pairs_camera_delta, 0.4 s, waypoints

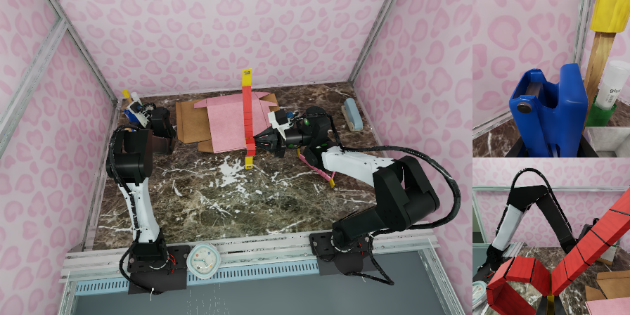R 48 -49 743, -100 9 -3, -9 -85 52, 5. L -400 -148 991, -83 -36 42, 53 -74 41, 39. Camera 869, -3 -52 -85

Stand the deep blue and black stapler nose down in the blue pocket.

R: position x=+0 y=+0 z=+0 rotation rx=+0.0 ry=+0.1 rz=+0.1 grip=-5 | L: position x=+2 y=+0 z=+0 rotation rx=-1.9 ry=+0.8 rz=+0.2 grip=+17
